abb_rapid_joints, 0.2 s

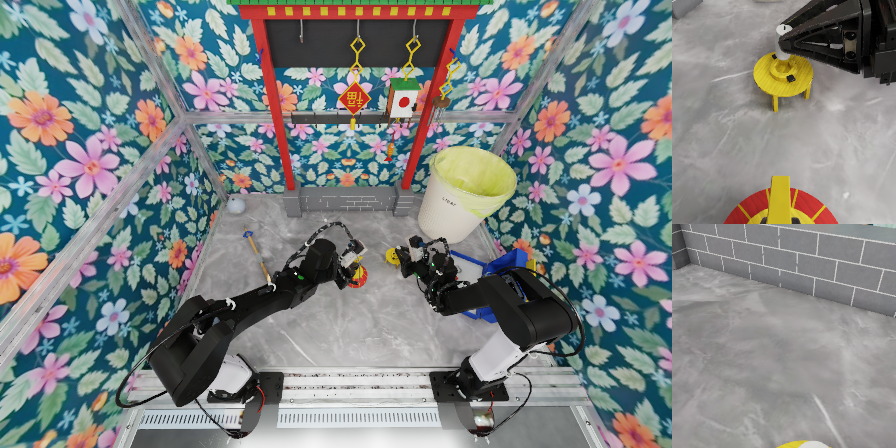R joints 13 100 24 62 -16 -4, 393 -169 90, 84 47 -26, 49 -87 1, 15. L joints -39 87 48 9 18 11, 307 -7 144, 44 -74 -50, -86 -51 0, 5. Camera -46 62 799, 62 0 -78, 0 -100 0
T_ROB_R: MoveAbsJ [12.9,99.9,24.4,61.8,-15.6,-4.3], vmax, fine, tool0;
T_ROB_R: g_MoveTo 15.0;
T_ROB_L: MoveAbsJ [-38.8,86.8,47.6,8.5,17.9,10.6], vmax, fine, tool0;
T_ROB_L: g_MoveTo 4.9;

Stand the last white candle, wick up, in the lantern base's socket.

T_ROB_R: MoveAbsJ [12.9,101.7,24.8,61.1,-15.6,-4.3], vmax, fine, tool0;
T_ROB_R: g_MoveTo 11.0;
T_ROB_L: g_MoveTo 0.0;
